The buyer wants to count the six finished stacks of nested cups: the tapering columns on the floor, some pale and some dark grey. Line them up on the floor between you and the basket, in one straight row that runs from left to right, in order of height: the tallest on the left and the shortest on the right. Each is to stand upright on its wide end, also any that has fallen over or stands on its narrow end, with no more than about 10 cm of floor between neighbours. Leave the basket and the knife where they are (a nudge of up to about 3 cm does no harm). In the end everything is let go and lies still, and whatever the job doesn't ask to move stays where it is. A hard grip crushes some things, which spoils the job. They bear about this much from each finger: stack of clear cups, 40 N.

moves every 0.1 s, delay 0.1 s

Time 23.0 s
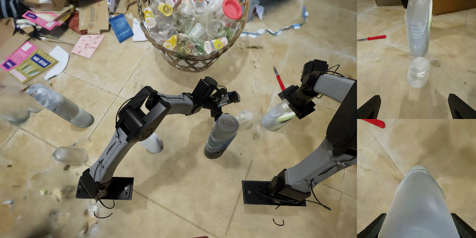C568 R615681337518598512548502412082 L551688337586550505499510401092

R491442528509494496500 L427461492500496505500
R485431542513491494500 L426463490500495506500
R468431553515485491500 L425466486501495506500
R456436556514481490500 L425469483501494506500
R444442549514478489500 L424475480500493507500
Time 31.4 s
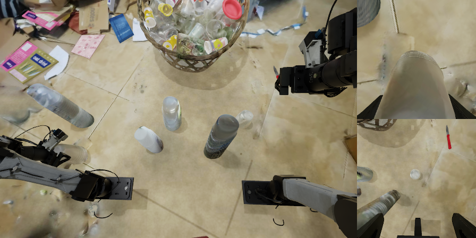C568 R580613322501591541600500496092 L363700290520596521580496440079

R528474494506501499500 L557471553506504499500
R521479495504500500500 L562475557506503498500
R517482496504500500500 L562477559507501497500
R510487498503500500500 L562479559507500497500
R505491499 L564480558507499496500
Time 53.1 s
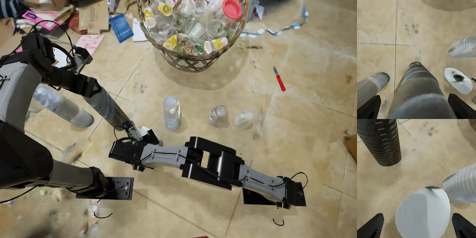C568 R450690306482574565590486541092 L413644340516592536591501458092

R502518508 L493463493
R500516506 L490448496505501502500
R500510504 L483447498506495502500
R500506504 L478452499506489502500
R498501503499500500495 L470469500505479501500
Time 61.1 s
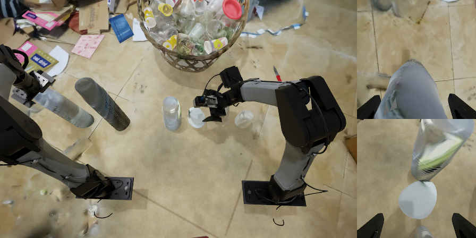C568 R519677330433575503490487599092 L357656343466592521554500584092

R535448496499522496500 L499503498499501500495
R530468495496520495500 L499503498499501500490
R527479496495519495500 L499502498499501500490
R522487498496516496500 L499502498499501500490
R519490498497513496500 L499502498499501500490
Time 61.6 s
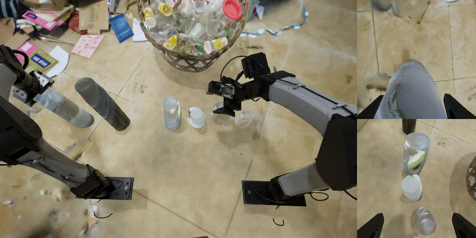C568 R529655329436575518511486598092 L357656343466592521554500584078

R514496497497509496500 L499502498499501500490
R511501498498507496500 L499502498499501500490
R508504499498505497500 L499502498499501500495
R508504499499504497500 L499502498499501500495
R507504499499503497500 L499502498499501500495
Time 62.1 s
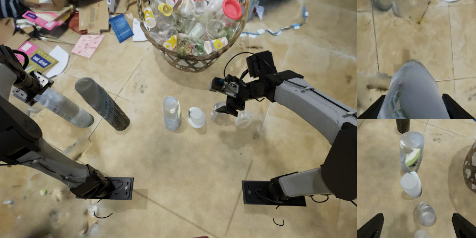C568 R531653329438576521518488598092 L357656343466592521554500584074

R507503499499503497500 L499502498499501500505
R507503499499503497500 L499493498
R507503499499503497500 L499484498
R507503499499503497500 L501470498
R507503499499503497500 L500456499
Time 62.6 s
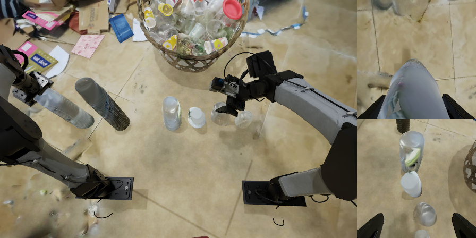C568 R531653329438576521518488598092 L358656341468593519554502584074

R506502500500502498500 L506449494503502502500
R504502499 L513444488506504503500
R502502499 L530451471505506501500
L544453459506508501500
L557464451505509499500
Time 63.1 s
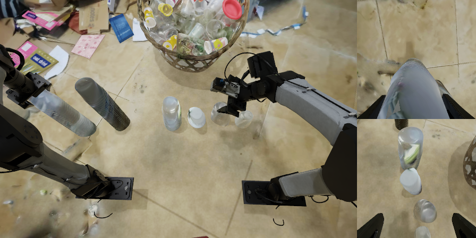C568 R533653329440577522520488597092 L365648332473595514558505581074

L564477450503510497500
L570484457502511496500
L575486463502512496500
L579486476504511497500
L581487486505508498500
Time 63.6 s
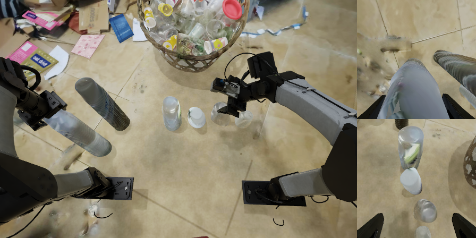C568 R533654328440577521520488597092 L392643310481597512570505571074

L582491501506504500500
L581495509507500500500
L576498519508496502500
L571499527509493503500
L561498541510492504500
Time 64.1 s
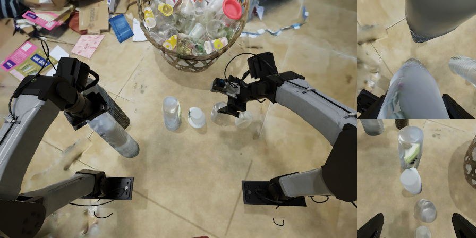C568 R533654328440577521520488597092 L428644311485597517584504555074

L553490553513492504500
L535481563516495504500
L522478566516499504500
L507488555514501503500
L499498544512502503500
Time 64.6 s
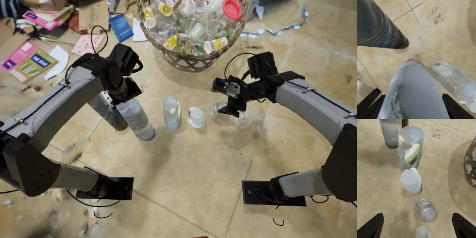C568 R533654328440577521520488597092 L447648330480595525584504555074

L495505526508501503500
L494510514505501503500
L495512505503500503500
L496510502502500502500
L497505503503499502500
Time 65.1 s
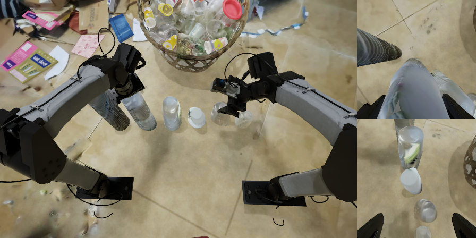C568 R533654328440577521520488597092 L447654338479593531585501553074

L497502504503499502500
L497498505503499501500
L498498504503499501500
L498498503503498501500
L498498503503498501500
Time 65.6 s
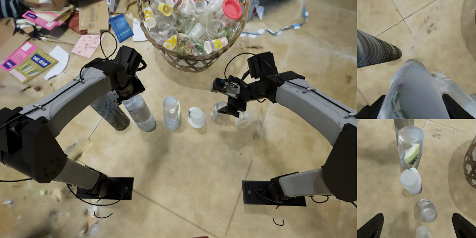C568 R533654328440577521520488597092 L447656339479593531585502552074

L498498503502498501500
L498498502
L498498502502498501500
L498498502502498501500
L498498502502498501500
L498498502
L498498502
L498498502
L498498502
L499498502
L499499501
hold
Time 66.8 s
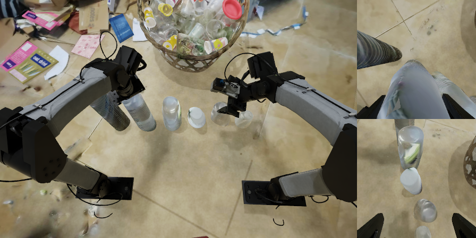C568 R533654328440577521520488597092 L447656339478592532585502553074

hold
hold
L500498500501500500519
L500499500501500500519
L501499499500501500511
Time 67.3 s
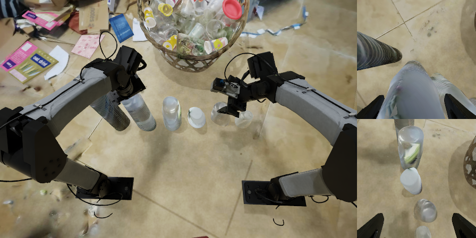C568 R533654328440577521520488597092 L446656340477591533584502554086

L502499498
L503499498
L504499498
L505489496
L506480494
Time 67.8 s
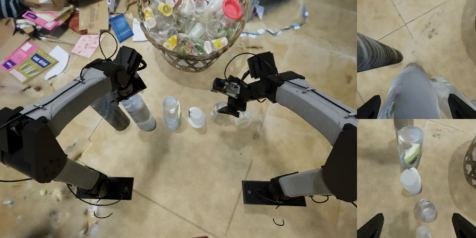C568 R533654328440577521520488597092 L445656340475591533584503554092

L508462492500501497500
L512444496503501496500
L506431494506505495500
L498425491507509495500
L482423487507516496500
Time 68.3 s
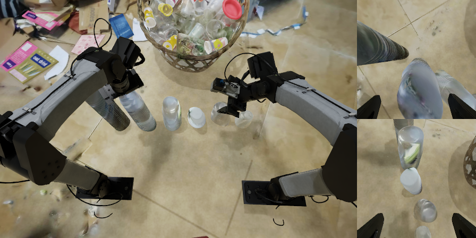C568 R533654328440577521520488597092 L445644335474592529584508553092

L470425485507522496500
L470436485505524497500
L478445485503525498500
L489457488502524498500
L494465489502521498500
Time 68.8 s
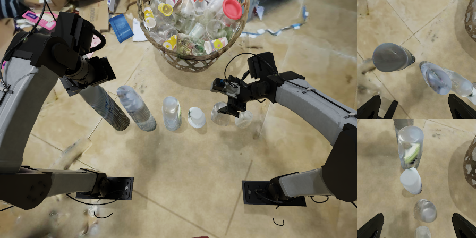C568 R533654328440577521520488597092 L430620330479590537592506539092

L498471490502518497500
L500472491503515496500
L504477493503511496500
L507482494503509496500
L508485495503507495500
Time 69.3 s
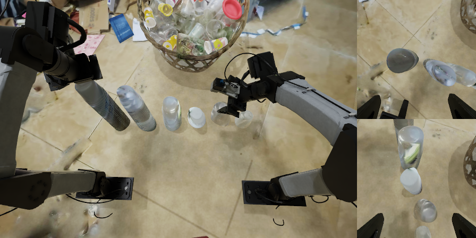C568 R533654328440577521520488597092 L426614328483591539596507526092

L508486495503506495500
L507486495504505495500
L507487495504504495500
L507487495503504495500
L507487495503504496500
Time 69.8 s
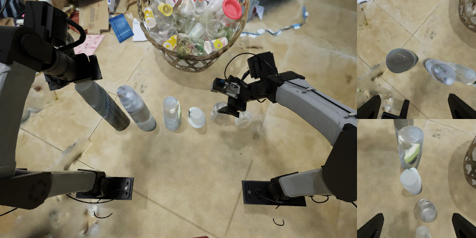C568 R533654328440577521520488597092 L426614328484591539597507524092

L507487495504504496500
L507487495504504496500
L507487495503504496500
L507487495503504496500
L507487495503504496500
L507487495503504496500
L507487495503504496500
L507487495503504496500
L507487495503504496500
L507488496504503496500
L505492497503502497500
L503496498501502498500
L502499500
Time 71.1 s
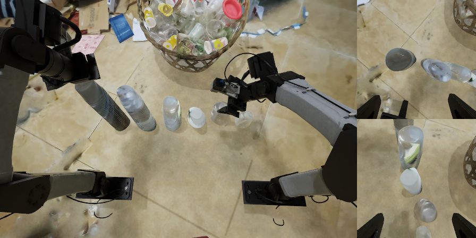C568 R533654328440577521520488597092 L427611327487590542597504522092

L502499500
hold
hold
hold
hold
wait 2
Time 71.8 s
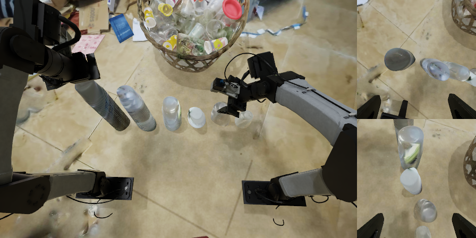C568 R533654328440577521520488597092 L428611327488590542598503521092

hold
hold
hold
hold
hold
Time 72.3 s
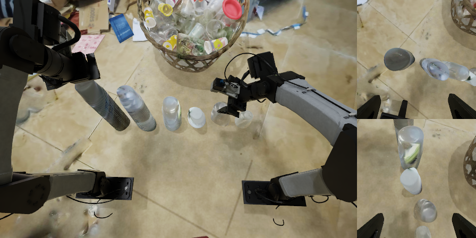C568 R533654328440577521520488597092 L428611327488590542598503521092

hold
hold
hold
hold
hold
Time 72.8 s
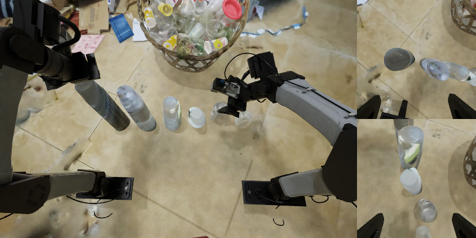C568 R533654328440577521520488597092 L428611327488590542598503521092

done
